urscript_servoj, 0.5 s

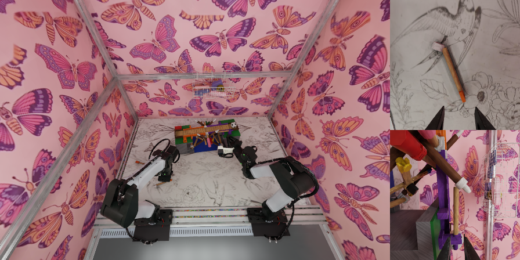R joints 24 95 27 70 2 -91, 398 -136 179, 93 37 2, -2 1 100, 15. L joints -23 78 50 -65 -9 -111, 191 251 74, 2 16 -99, 100 -4 1, 34. Camera -121 73 886, 64 0 -77, -2 -100 -1
servoj([0.4134, 1.6527, 0.4645, 1.2142, 0.0344, -1.5958]) # right
rq_move(213) # right
servoj([-0.4077, 1.3601, 0.8648, -1.1271, -0.1602, -1.9360]) # left
rq_move(161) # left

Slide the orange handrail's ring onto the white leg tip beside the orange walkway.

rq_move(214) # right
servoj([-0.4022, 1.3762, 0.7964, -1.1115, -0.2328, -2.0438]) # left
rq_move(157) # left
